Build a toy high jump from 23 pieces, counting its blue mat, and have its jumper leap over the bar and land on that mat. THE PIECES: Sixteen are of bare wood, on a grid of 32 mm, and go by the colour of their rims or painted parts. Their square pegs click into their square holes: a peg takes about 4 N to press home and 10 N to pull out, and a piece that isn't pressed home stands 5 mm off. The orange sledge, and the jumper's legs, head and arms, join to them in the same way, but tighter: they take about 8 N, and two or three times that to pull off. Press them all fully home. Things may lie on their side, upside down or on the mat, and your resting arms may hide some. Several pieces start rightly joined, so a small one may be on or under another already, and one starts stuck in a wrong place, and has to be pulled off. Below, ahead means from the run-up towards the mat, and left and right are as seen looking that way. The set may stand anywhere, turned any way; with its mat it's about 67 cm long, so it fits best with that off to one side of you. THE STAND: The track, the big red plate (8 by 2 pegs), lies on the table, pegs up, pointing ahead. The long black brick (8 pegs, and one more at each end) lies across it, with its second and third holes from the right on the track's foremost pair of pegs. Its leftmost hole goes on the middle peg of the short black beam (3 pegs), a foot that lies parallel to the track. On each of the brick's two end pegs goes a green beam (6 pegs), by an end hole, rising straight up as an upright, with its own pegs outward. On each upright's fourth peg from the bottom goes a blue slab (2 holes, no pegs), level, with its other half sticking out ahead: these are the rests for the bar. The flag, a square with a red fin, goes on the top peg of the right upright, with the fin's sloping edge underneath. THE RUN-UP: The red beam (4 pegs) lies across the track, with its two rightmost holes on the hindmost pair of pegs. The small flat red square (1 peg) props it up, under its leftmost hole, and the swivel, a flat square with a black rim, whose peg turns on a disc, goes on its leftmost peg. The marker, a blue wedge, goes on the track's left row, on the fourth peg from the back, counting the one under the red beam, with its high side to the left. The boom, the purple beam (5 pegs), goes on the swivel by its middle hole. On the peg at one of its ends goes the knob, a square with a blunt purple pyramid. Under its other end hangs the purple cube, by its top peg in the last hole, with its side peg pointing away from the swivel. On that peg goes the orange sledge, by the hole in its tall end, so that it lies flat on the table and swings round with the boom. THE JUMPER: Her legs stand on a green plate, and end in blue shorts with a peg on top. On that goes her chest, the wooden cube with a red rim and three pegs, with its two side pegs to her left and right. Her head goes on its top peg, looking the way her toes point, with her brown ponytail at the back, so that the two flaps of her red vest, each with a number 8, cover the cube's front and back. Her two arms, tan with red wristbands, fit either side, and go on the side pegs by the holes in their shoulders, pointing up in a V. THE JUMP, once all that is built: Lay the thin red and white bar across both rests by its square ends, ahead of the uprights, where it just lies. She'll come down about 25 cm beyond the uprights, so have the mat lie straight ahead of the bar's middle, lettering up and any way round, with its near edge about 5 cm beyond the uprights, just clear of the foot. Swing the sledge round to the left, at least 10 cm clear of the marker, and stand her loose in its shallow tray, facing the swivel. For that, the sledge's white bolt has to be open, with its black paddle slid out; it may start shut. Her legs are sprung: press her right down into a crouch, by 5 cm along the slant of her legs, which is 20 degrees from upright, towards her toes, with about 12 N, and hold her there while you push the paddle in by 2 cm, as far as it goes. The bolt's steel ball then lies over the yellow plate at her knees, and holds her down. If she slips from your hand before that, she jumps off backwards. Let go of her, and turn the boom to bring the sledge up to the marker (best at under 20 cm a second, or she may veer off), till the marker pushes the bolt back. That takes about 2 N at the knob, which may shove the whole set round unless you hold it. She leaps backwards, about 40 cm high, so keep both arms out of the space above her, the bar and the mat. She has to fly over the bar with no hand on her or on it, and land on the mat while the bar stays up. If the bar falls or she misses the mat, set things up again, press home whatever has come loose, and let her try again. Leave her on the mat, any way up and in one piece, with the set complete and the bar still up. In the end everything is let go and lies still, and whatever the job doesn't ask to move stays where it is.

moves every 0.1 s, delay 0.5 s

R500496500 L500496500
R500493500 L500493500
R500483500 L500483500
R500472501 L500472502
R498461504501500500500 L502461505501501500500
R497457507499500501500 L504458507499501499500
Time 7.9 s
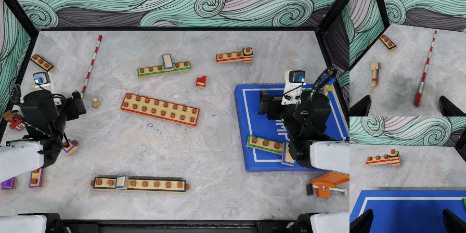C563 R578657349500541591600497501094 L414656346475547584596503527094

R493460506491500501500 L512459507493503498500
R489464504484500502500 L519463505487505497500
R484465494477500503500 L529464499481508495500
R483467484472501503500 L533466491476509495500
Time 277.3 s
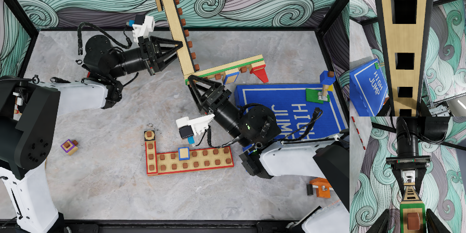C563 R510624335429484569496404474050 L505617357597486522493404472031

R520501480 L500505499
R524497479500500501500 L500505499501500501490
R524492481498500503500 L500504498502500501490
R522482485492500507500 L499507497506500502490
R520480488485499509500 L499509496510501503490
R520481489479499511500 L498512495513502504490
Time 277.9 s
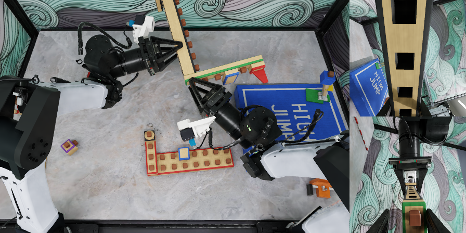C563 R511625334429485569496403475050 L505617357597487522494404472031

R520489490473498511500 L498513494516502504490
R520498489469498511500 L499514493517503504490
R519501487468498511500 L499513491519504504490
R519501483468499512500 L499513490519504504490
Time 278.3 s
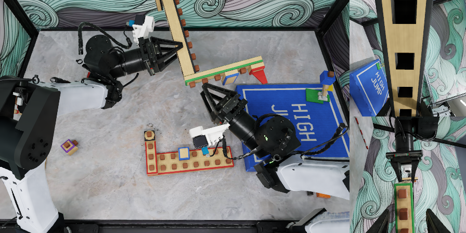C563 R518621328430484570499403477050 L505618357597488522495405469032

R520502480468499512500 L499512490520504504490
R516507483468498510500 L498512490520504503490
R512512487468497507500 L498513490519504503490
R501520498467494502500 L498514490519504503490
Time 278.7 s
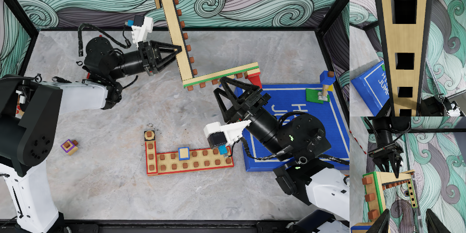C563 R526612324432487572513401494050 L504620357597488520498410457032

R494524504468492499500 L498514490519504504490
R489525509469489497500 L498514490518504504490
R488527511470488497500 L498514490517504503490
R489523509471487499500 L499513491513503502490
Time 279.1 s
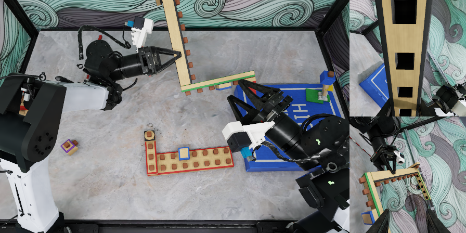C563 R532607318432496574525405518050 L504623355598488516500419442032

R489519506472487500500 L499513492510503502490
R490513504473487503500 L500511493506502502490
R492512504473487504500 L500508495503502501490
R494513503472488506500 L500508496
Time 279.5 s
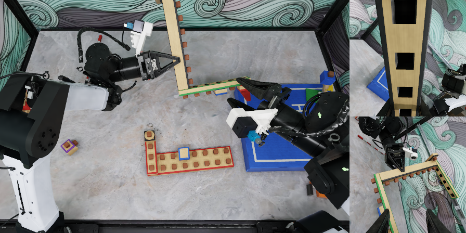C563 R532612321429517568523414546050 L503625354599488512500430428032

R495511502472488507500 L499508496
R496508501472489509500 L500508497
R497506501472490510500 L500508497
R499504502471491512500 L500506498
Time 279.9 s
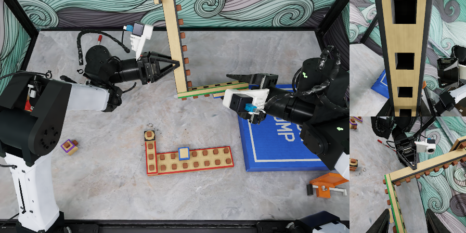C563 R529618327423535553517430570050 L503626353599488509500438421032

R500503502471491513500 L500503499
R502501503471492514500
R503499503471493516500
R504497503472494517500
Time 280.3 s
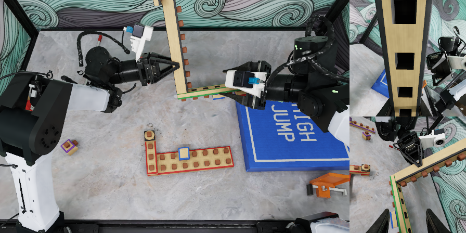C563 R529621333417542537514451586050 L503627352599488508500439420032

R506495504472495518500
R508493507472496519500
R509492509473497520500
R511492510473498521500
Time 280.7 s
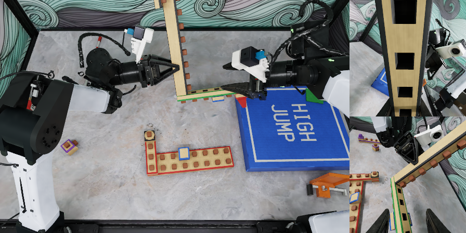C563 R530623338412541523513476596050 L503628352599489508499439421031

R512492511474499522500
R505491512474499520500
R497491513474498518500
R479491511476496513500
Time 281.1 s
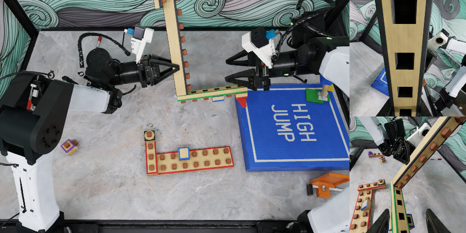C563 R533624344406532512514501599050 L503628352599489508499439421031

R465491509476495509500
R460493504478494506500
R460492505482494505500
R467493506484496504500
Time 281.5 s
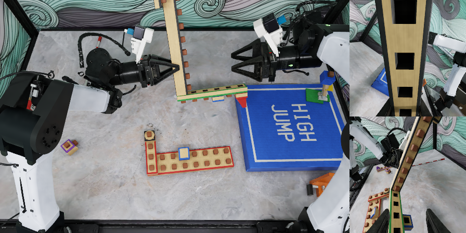C563 R537624351402519508513525596050 L503628352599489508499439421031

R472494507487497503500
R476497505488496502500
R479500502490496501500
R483502502491497501500
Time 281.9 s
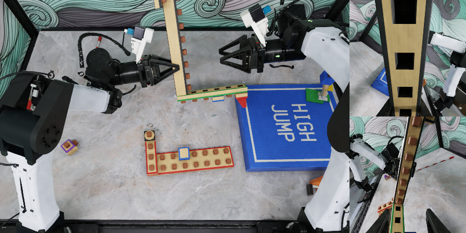C563 R528623354401515501507543590050 L503628352599489508499438421031

R486502500492498501500
R488501500494498501500
R488502499495498501500
R488503498495498500500
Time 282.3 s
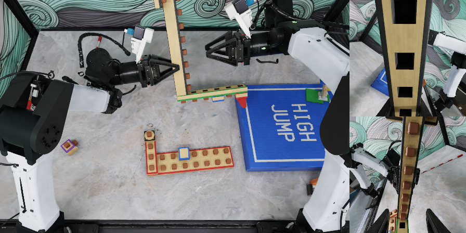C563 R520621357401514497505552585050 L503628352599489508499438421031

R487504499495497500500
R489505498496498500500
R492505499497498500500
R495505499
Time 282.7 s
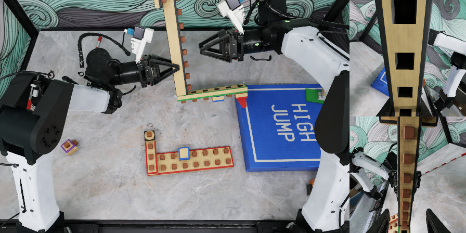C563 R516620358401513495503557582050 L503628352599489508499438421031

R497506499
R497505499
R497506499
R497504499
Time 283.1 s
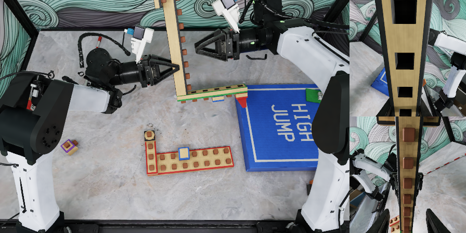C563 R514619358401513494502559581050 L503628352599489508499438421031

R497502498
R498499499
R499498499
hold
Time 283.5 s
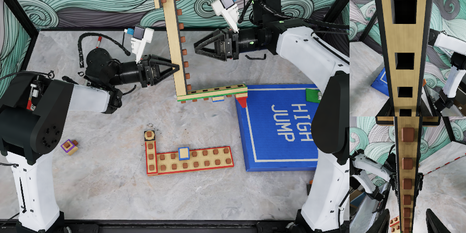C563 R513620358401513493502560580050 L503628352599489508499438421031

hold
hold
R495500498
R489501496499501501500
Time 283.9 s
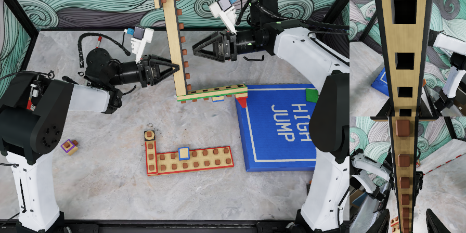C563 R513621357401513492502561579050 L503628352599489508499438421031

R483503496
R482499495
R486486500504502501500
R490483501505502501500
R493485501504503500500
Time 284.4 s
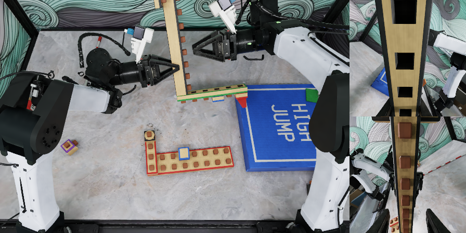C563 R512621358401513492501560580050 L503628352599489508499438421031

R492487500503503499500
R493489498502503499500
R493490498502503499500
R494491499502503500500
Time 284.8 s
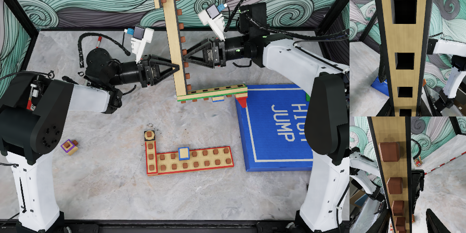C563 R506626356401512490500564577050 L503628352599489508499438421031

R495490499502503500500
R497490499502503500500
R499489499502502500500
R501490499502502500500
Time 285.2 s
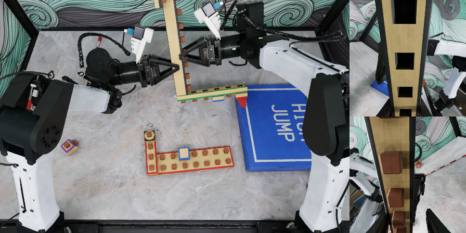C563 R503625356401512491500563578050 L503628352599489508499438421031

R502490499502502500500
R502490499502502500500
R502490499502502500500
R502490499
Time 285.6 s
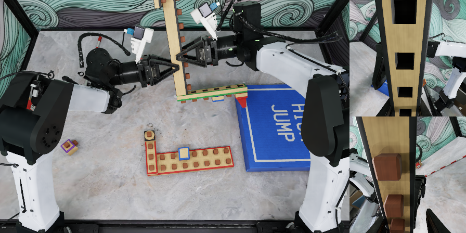C563 R502625356401512491500563578050 L503628352599489508499438421031

R501491499
R501494500
hold
R500503501
R500503500
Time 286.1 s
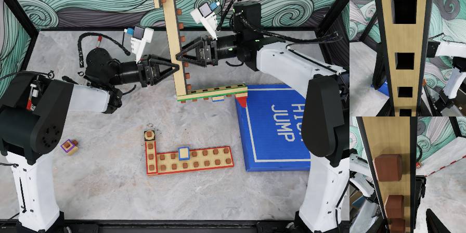C563 R502624356401512491501562578050 L503628352599489508499438421031

R500502500
R500502500
hold
hold
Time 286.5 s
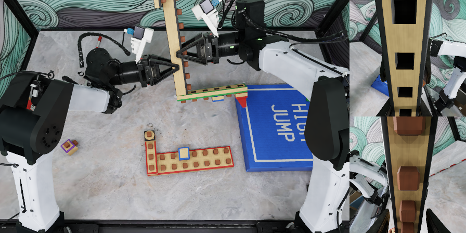C563 R502622356401512493501561580050 L503628352599489508499438421031

R500501500500500500467
R500501500500500500467
R500501500500500500481
R500501501500500499487
R500501501500500499487
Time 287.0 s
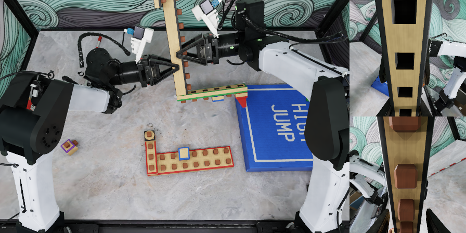C563 R502622356401512493502561579050 L503628352599489508499438421031

R500501501500500499487
hold
hold
hold
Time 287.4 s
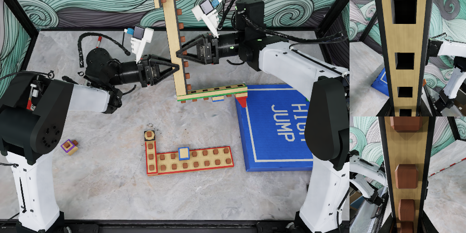C563 R502622356401512493502561579031 L503628352599489508499438421031

hold
R500502501
R500502501
R500502501
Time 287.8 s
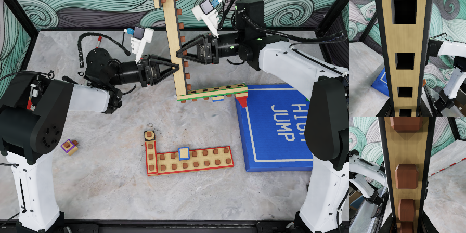C563 R502622356401512493502561579031 L503628352599489508499439421031

R500502501
hold
hold
hold
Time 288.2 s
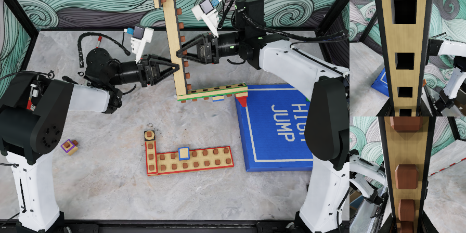C563 R502622356401513493502560580031 L503628352599488508499439421031

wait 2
L499501500500500501521
L500501500500500501521
L500501500499500501516
R500494498 L499503499
R500490497503499503490 L499503498
R500490497503499503490 L499502498
R500491497503498503490 L496502498
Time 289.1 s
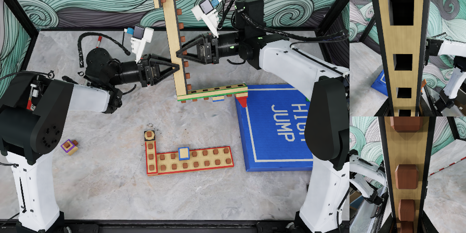C563 R502623356401514493503562579031 L503628352599488508499439420043

R500489497503498502490 L493502497
R500490497503498502490 L485502496
R500490497503498502490 L477502495
R501489498502500501490 L471501490499502500500
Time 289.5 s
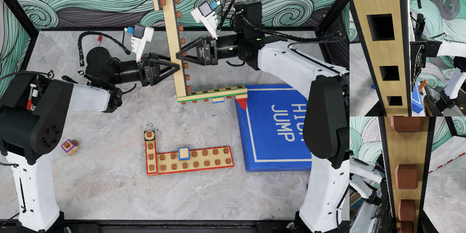C563 R502625357401514494505563577031 L503628352599489508500439420051

R502488500501502499490 L469500486498503500500
R504485502498506496490 L471500477492504500500
R506481505496509493490 L473500470488504501500
R508477507494512491490 L477500465484504501500
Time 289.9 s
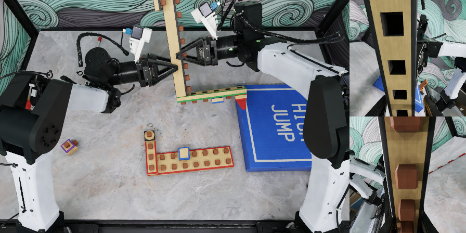C563 R502625357401514494504563577031 L501629353599490510501438422051

R509476509494515489490 L479499465483504501500
R512479507493516488490 L485501471485504501500
R514482507491517486490 L489503477486504501500
R517484506490517486490 L495504485490504501500
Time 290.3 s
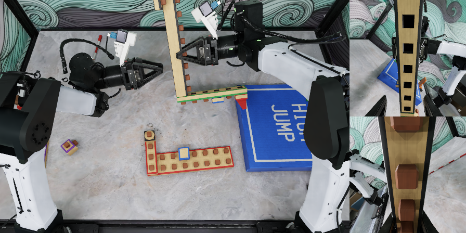C563 R502624356401514494505564577031 L491631351599491512503434425051

R519486505490517486490 L497504490492503501500
R520491501489517485490 L499504494494503500500
R519495499489516485490 L499503494495503500500
R515504495489515483490 L499503494496502500500
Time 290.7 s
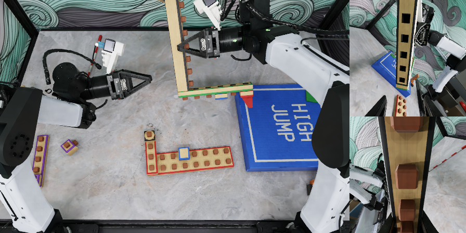C563 R503617357402522503517567572031 L484631342599493512503424435051

R511513492490513483490 L499503495497502500500
R509521489490511481490 L499502495
R505527485490509481490 L499500497
R503530481490507480490
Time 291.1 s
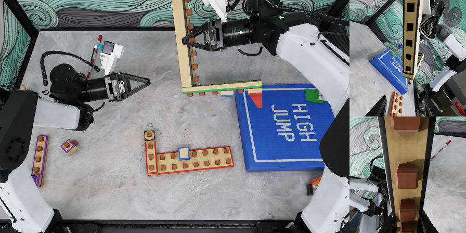C563 R507613358407534513534570563031 L484631340599494512503421439051

R505530480490506480490
R509531478490506479490
R512531477490505479490
R514531475491505478490
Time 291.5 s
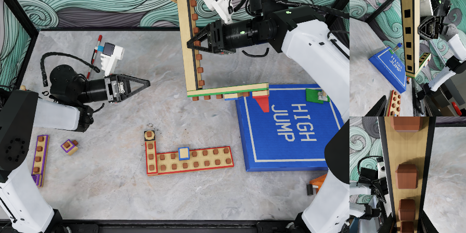C563 R510617356415548519550569552031 L483632339599494511502419441051

R515531473491504478490
R517530471492503477490
R519529471492502477490
R522527471493502476490
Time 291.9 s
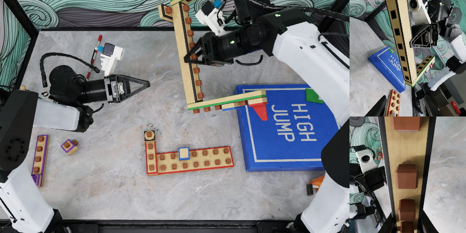C563 R509625351424563517563564544031 L483632339599494510501419441051

R524527470493501476490
R526525469493500475490
R527523468493499475490
R529521468494499474490
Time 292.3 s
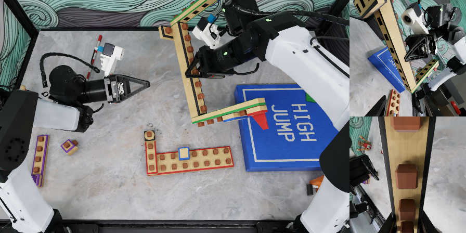C563 R511632344437576513574555538031 L483632339599494510501419441051

R531520467494498474490
R534519466494498474490
R535517467494497474490
R537520469494500475490
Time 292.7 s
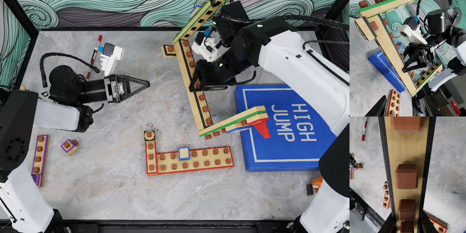C563 R514638338451587508583543535031 L483632339599494510501419441051

R538523470494502476490
R540529472495508478490
R541532474495513480490
R539532478497515483490
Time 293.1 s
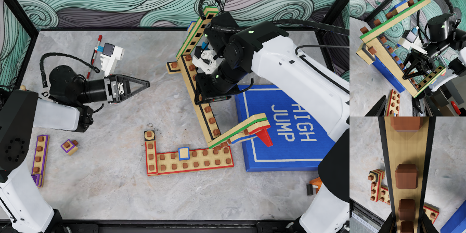C563 R518643331468595504589529534031 L483632339599494510501419441051

R533527484499514485490
R529522488500512487490
R523514492501509489490
R521513493501508490490
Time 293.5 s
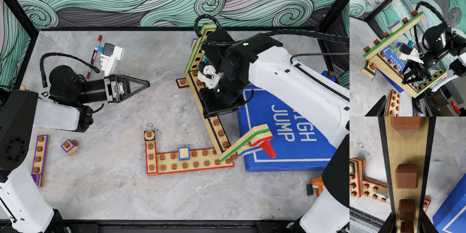C563 R525650323483598499593517532031 L483632339599494510501419441051

R521512493500506490490
R521513491499505490490
R521512491499505490490
R521511490498504490490
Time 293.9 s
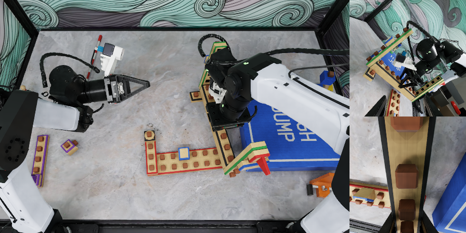C563 R531658318490599499597510520031 L483632339599494510501419441051

R520509491498504490490
R519509492498503490490
R519511492499503490490
R519510491498502490490
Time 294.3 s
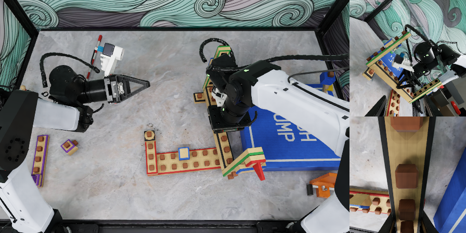C563 R533661318491600501598509515031 L483632339599494510501419441051

R519508491498502490490
R518505492498501491490
R518505491497501491490
R518504491497501490490
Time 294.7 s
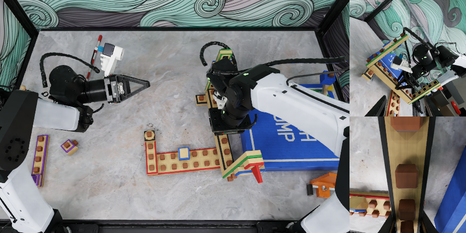C563 R533663317492600501599508513031 L483632339599494510501419441051

R518504490497501490490
R517504491498501491490
R514503492497501493490
R509501494498500495490
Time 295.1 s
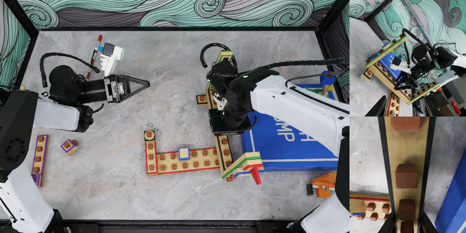C563 R533664318492600502599508512031 L483632339599494510501419441051

R504499498
hold
hold
R498499501
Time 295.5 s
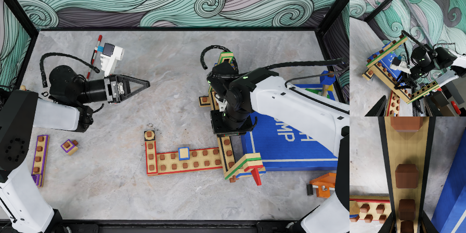C563 R536665317497600501599503512031 L483632339599494510501419441051

R498499501
R498499501
R498499501
R498499501
